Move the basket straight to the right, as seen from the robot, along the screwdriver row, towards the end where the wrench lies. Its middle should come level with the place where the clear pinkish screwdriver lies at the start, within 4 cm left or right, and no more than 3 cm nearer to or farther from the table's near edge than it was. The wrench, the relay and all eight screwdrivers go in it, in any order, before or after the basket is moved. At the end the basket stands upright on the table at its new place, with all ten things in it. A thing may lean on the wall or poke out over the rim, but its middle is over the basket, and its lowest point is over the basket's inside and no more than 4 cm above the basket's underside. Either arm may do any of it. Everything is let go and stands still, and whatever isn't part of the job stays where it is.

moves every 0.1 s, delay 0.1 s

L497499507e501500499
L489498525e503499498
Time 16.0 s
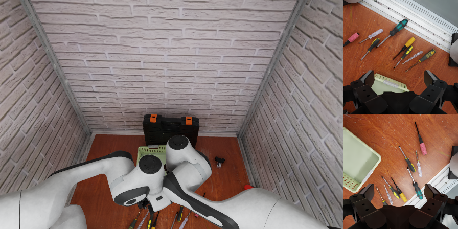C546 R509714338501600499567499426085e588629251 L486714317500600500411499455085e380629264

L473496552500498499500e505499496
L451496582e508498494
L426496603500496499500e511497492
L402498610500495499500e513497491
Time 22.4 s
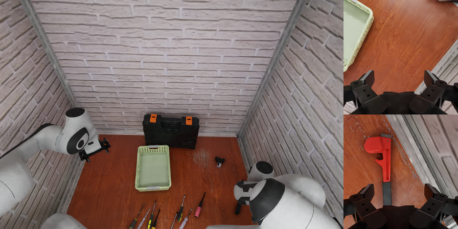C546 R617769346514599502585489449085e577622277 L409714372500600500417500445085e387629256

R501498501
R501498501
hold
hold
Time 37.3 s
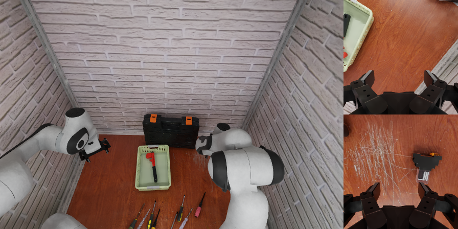C546 R574770403499600502598501479065e559631316 L409714373500600500417500445085e387629256

R521513492498502499500
R519513492
R516512493498502499500
R515511494
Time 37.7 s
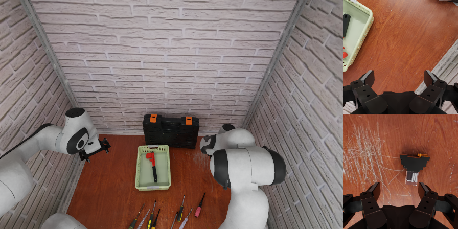C546 R580771402500600501597501477065e561631317 L409714373500600500417500445085e387629256

R513511495
R512510495
R513510496
R513510496499501500500
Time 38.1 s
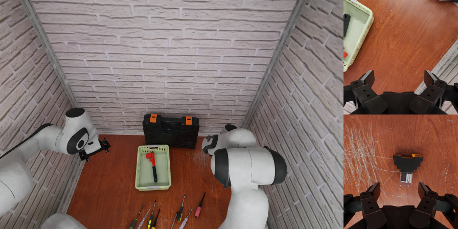C546 R583772402500600501597501475065e562632317 L409714373500600500417500445085e387629256

R512510496
R509510496
R505509496
R502509496
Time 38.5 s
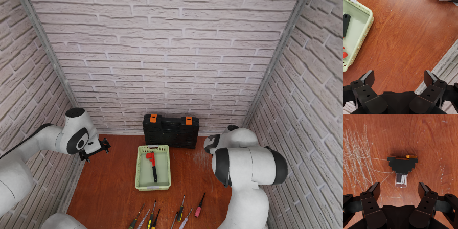C546 R586772402499600502597501475065e563632318 L409714373500600500417500445085e387629256

R501509496
R501509496
R501508496
R501506498
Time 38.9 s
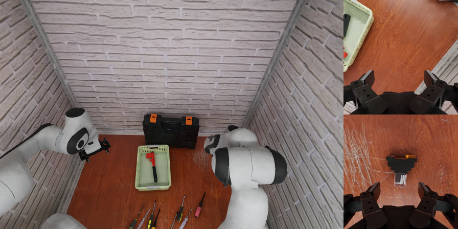C546 R586773401499600501597501475065e563632318 L409714373500600500417500445085e387629256

R500503499
hold
R499498501
R499498501
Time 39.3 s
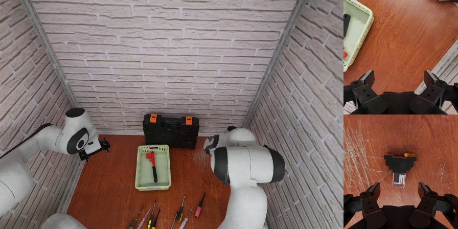C546 R587775401500600500597500474065e562633320 L409714373500600500417500445085e387629256

R499498500
R499499499
R499499499
R499499499
R499499499
R499499498
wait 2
R500499498
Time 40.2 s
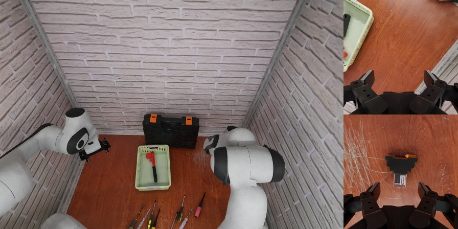C546 R586775401500600501597500475065e562633320 L409714373500600500417500445085e387629256

R501509500499504500500
R501517502499506500500
R502519503499506499500
R502523503499505499500
R502524505500504498500
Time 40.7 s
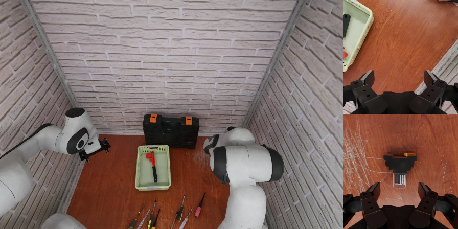C546 R587777401499600500596501471065e562634321 L409714373500600500417500445085e387629256

R500522506
R500519507
R500516507
R500515507
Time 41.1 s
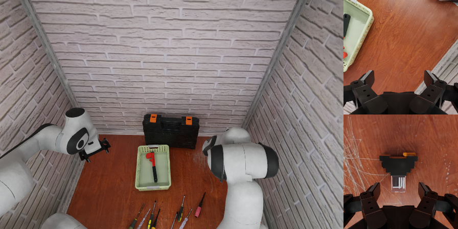C546 R587782400500600500595500470065e561636325 L409714373500600500417500445085e387629256

R501514506
R501514506
R502514506
R502512506
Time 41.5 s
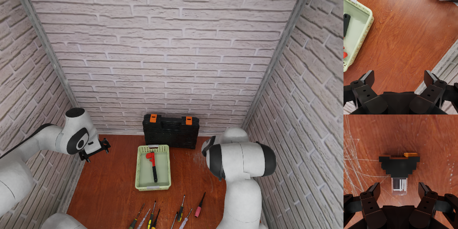C546 R586784401501600500595499469065e560638326 L409714373500600500417500445085e387629256

R502510506
R502507506
R502506506
R502505506
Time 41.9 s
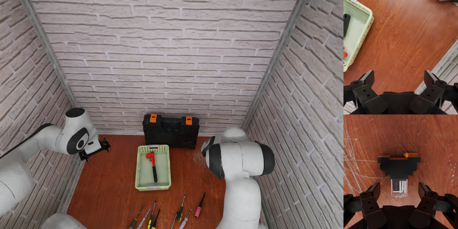C546 R586786401501600500595499469065e560639328 L409714373500600500417500445085e387629256

R502505505
R502504503
R501503501
hold
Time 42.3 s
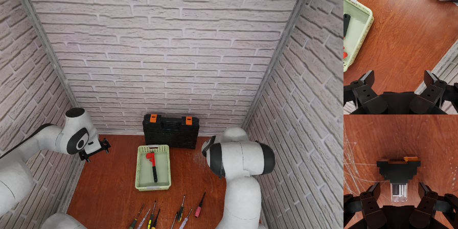C546 R587787402500600500595500468065e561639329 L409714373500600500417500445085e387629256

hold
R499498500
R499498500
R499498499
R499498499
R499498499
R499498499
R499498499
R499498499
R499498499500499500460
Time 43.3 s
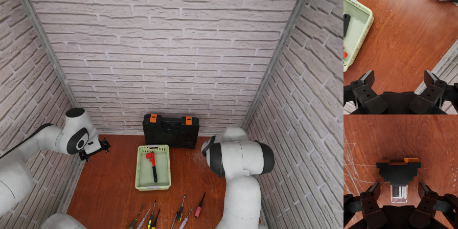C546 R587788402500600500595500468065e561640329 L409714373500600500417500445085e387629256

R499498499500499500460
R499498499500499500460
R499498499500499500460
R497483499500500500466
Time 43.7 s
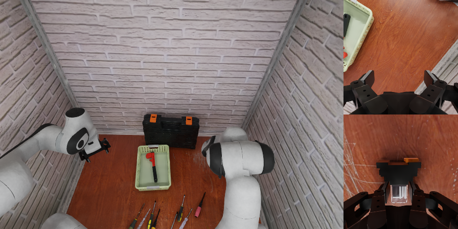C546 R587788402500600500595500468030e561640329 L409714373500600500417500445085e387629256

R495468499500501500474
R483450499499507500474
R472437498499513501474
R462441497499516501490
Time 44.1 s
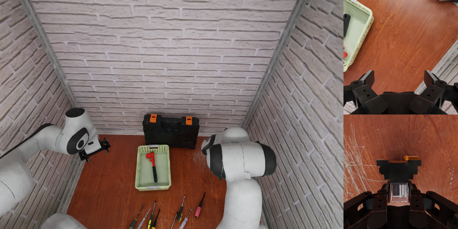C546 R585780404501600500594500467026e561637325 L409714373500600500417500445085e387629256

R457450495500515501490
R457466493499515500490
R459478492499514499490
R460486494498514498490
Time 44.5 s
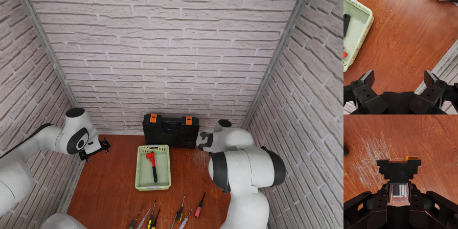C546 R571765406499600502589502454026e559630314 L409714373500600500417500445085e387629256

R461490496498514498490
R460491497498515498490
R460490500498515499490
R459488502499514499490
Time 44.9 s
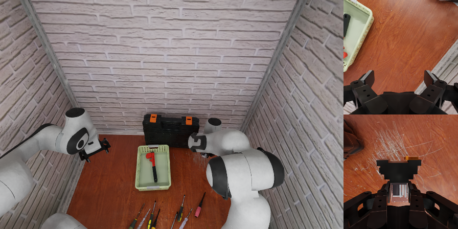C546 R557762405499600501582501443026e556629311 L409714373500600500417500445085e387629256

R458487503499514499490
R458486504499514498490
R458487503499514498490
R458487504499514498490
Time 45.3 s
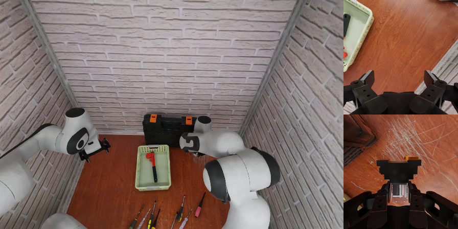C546 R543759406498600501574502433026e553629310 L409714373500600500417500445085e387629256

R458488504499514498490
R459488505499514498490
R459489506499514498490
R459491507499514497490
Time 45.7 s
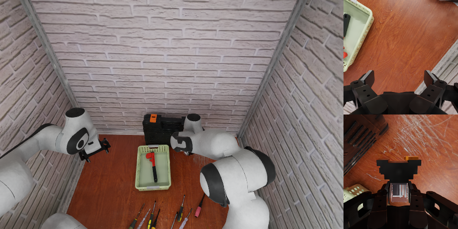C546 R528755407498600501565502424026e550629309 L409714373500600500417500445085e387629256

R459492507498515497490
R459494509498515497490
R458496510499514497490
R458497511499514496490
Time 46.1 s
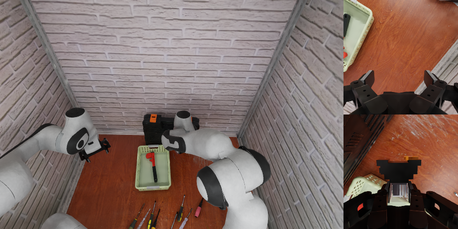C546 R514751407497600501555502416026e547629308 L409714373500600500417500445085e387629256

R457498511499514496490
R457498512499515496490
R456497512499515497490
R458498513499514497490
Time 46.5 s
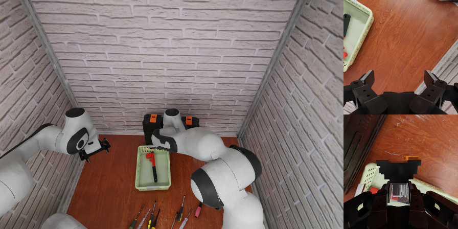C546 R500748408497600501544502410026e543631310 L409714373500600500417500445085e387629256

R459498512499514497490
R466511511499514497490
R473524511499514497490
R483540509499514497490
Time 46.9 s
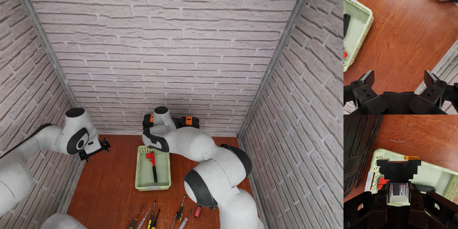C546 R488746409498600501533502406026e538634312 L409714373500600500417500445085e387629256

R491551509499515498490
R495556509499515499490
R497557509499515500490
R498555508500515500490
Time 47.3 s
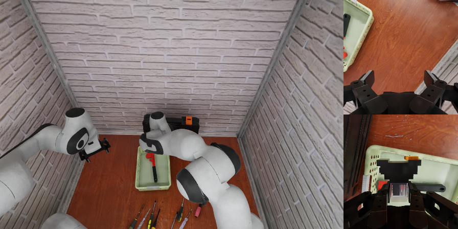C546 R485759410500600500522500402026e532639316 L409714373500600500417500445085e387629256

R497550508500515500490
R497539507500512500490
R497533507500510500490
R498528507500508500490
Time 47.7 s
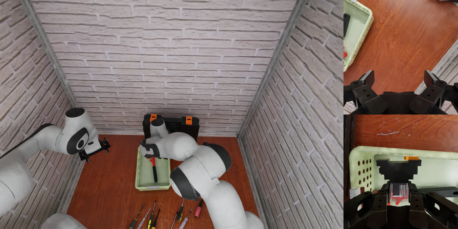C546 R485772410500600500512500401026e527644320 L409714373500600500417500445085e387629256

R498525507500507500490
R498523507500506501490
R498520507500506501490
R498518507500505501490
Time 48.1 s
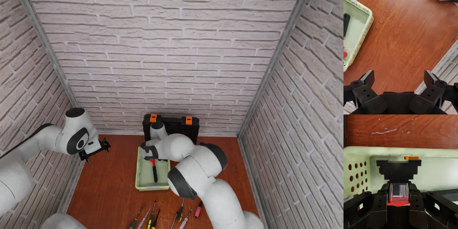C546 R485777410501600500508500400026e525647322 L409714373500600500417500445085e387629256

R498517507500505501490
R498517507500504501490
R498517508500504501490
R499518508500504500490
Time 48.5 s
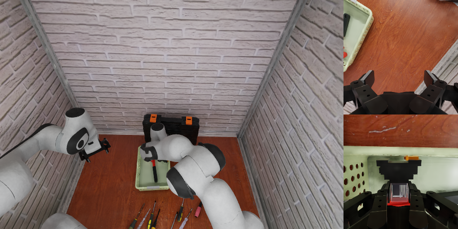C546 R485780410501600500507500400026e524648323 L409714373500600500417500445085e387629256

R499515508500504500490
R499512507500504501490
R499510507500504501490
R499508507500504501490
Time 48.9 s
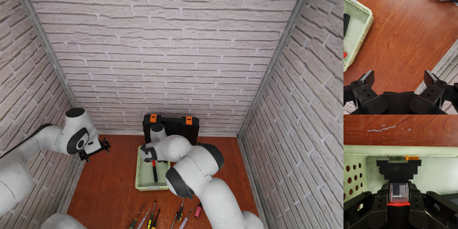C546 R485782410501600500507500400026e524650324 L409714373500600500417500445085e387629256

R499507507500503501490
R499507507500503501490
R499507506500503501490
R499506504
R499504502
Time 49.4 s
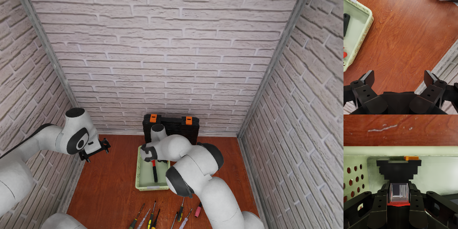C546 R485784411500600500505500400026e524651325 L409714373500600500417500445085e387629256

hold
hold
R499498499
R500498499
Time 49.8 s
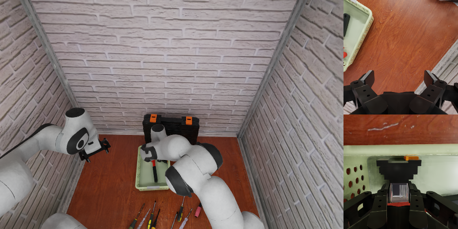C546 R485785412500600500504500400026e523652326 L409714373500600500417500445085e387629256

R500498499
R501498499
R501498499
R501498499
R501498499
R501498499
R501498499500500500515
R501498499500500500515
R500483496500499500515
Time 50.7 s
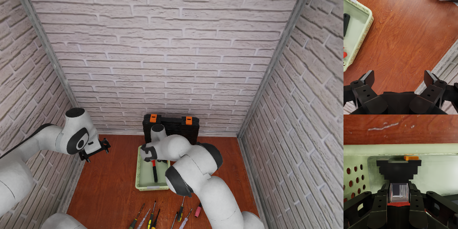C546 R485785412500600500504500400028e524651326 L409714373500600500417500445085e387629256

R499468494500499500510
R496454482500494499500
R495445469499490499500
R495451458499487498510
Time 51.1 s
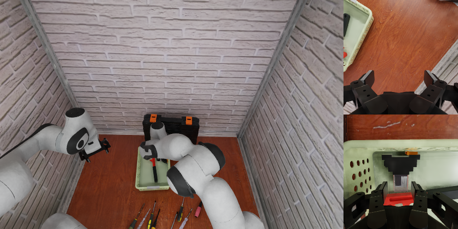C546 R482777412498600501505501400041e525648323 L409714373500600500417500445085e387629256

R496461451499486497510
R498475448500485497510
R498485448500485497500
R498493448500485497500
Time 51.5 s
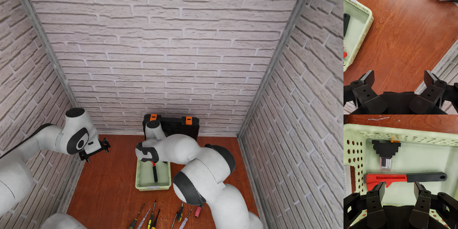C546 R478765400497600500516500401051e530639314 L409714373500600500417500445085e387629256

R496496449500485497500
R495498451501485498500
R494498452502485498500
R494497452502485498500
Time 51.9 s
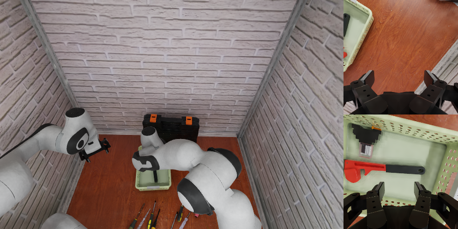C546 R474763386499600499527499404051e532634308 L409714373500600500417500445085e387629256

R494496452502485498500
R494496452502485499500
R493496453502486499500
R494496453502486499500
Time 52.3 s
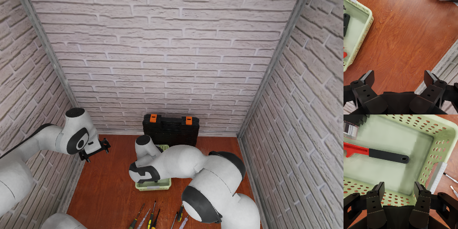C546 R469762372499600499538499408051e534631302 L409714373500600500417500445085e387629256

R494496453502486499500
R494496454502486499500
R493496454502486499500
R493496454502486499500
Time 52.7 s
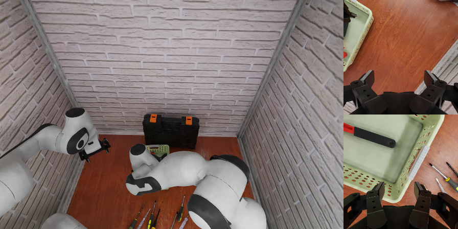C546 R465761359499600498549499413051e537629297 L409714373500600500417500445085e387629256

R493496455502486499500
R493497455502486499500
R493497455502487499500
R493497455502487499500
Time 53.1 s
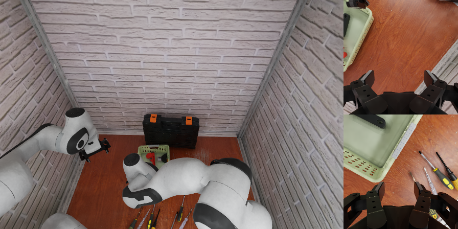C546 R460760345499600498559499419051e538627293 L409714373500600500417500445085e387629256

R493497456502487499500
R493496456503487500500
R492496456503487500500
R493496456503487500500
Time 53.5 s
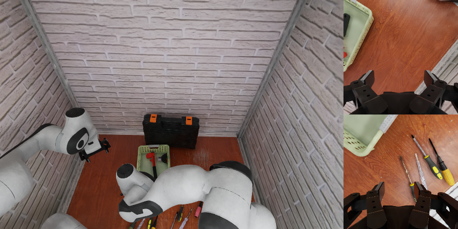C546 R455759331499600498568499427051e539626290 L409714373500600500417500445085e387629256

R493497456503487499500
R492501457503487499500
R492506458502488499500
R494517463502488499500
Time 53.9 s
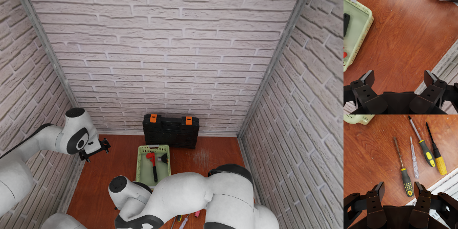C546 R451758317499600498577499436051e540625286 L409714373500600500417500445085e387629256

R494527468502488499500
R496539477503488499500
R497549484502487499500
R498553491502488499500
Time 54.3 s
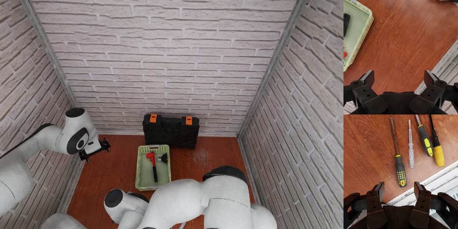C546 R449763307499600499583500444051e537626285 L409714373500600500417500445085e387629256

R498552496501488499500
R498544499501489499500
R498537500501491499500
R497529501501492499500
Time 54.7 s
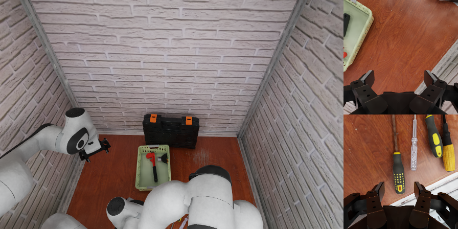C546 R449776305499600499587500451051e528630288 L409714373500600500417500445085e387629256

R496524502501494499500
R496520503501494499500
R496517503502495499500
R496517503502495500500
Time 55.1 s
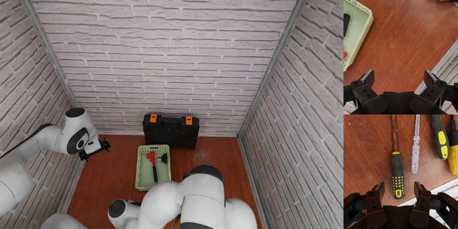C546 R449781305500600499588500453051e524633290 L409714373500600500417500445085e387629256

R497517503502496500500
R497518503501496500500
R498518503501497499500
R497515503501497499500
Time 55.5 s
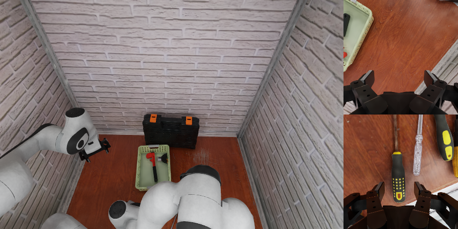C546 R449784305499600499589500454051e522634290 L409714373500600500417500445085e387629256

R497512503501497499500
R496510503501496499500
R497508503502496499500
R497508503502496499500
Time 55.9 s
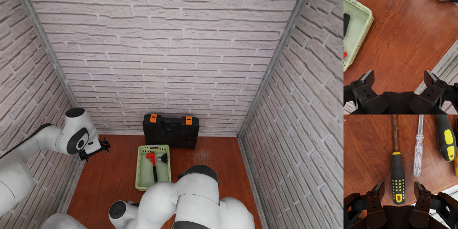C546 R449785305500600499589500454051e521635291 L409714373500600500417500445085e387629256

R498508503502497499500
R498508502
R498506500
R498504499
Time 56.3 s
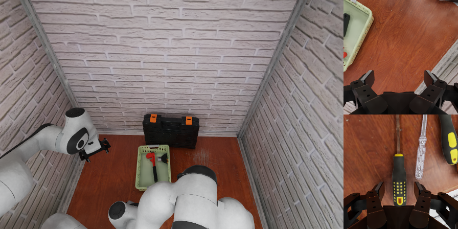C546 R449786306500600500590500456051e520636291 L409714373500600500417500445085e387629256

R499501499
hold
R500498500
R501497500
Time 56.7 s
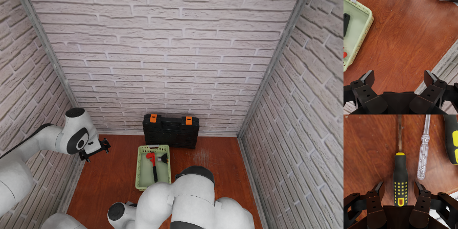C546 R448788305501600500590500457051e518637291 L409714373500600500417500445085e387629256

R501498500
R501498500
R501498500
R501498500
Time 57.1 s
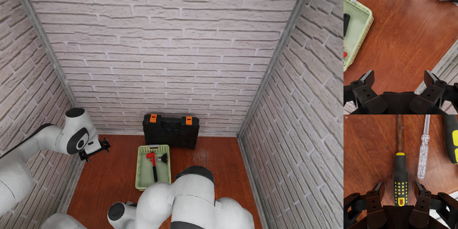C546 R448788306500600500590500456051e518637291 L409714373500600500417500445085e387629256

R501498500
R501498500
R501497500500499500460
R501497500500499500460
R501497500500500500460
R501497500499500500464
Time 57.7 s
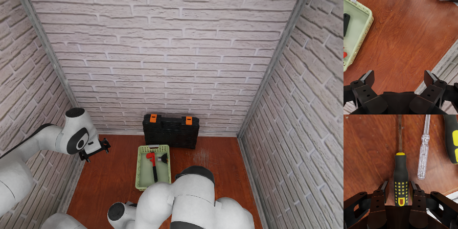C546 R448787306500600500590500456030e519636291 L409714373500600500417500445085e387629256

R502483500499500500476
R502469500499499500476
R504447502499496500476
R506430503499493500490
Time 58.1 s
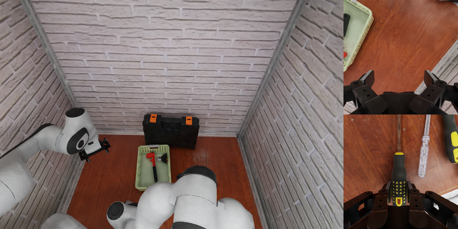C546 R447784306500600501590500456024e521635290 L409714373500600500417500445085e387629256

R511426512499492500490
R517429519498491500490
R523449528498492500490
R525467533497492500490
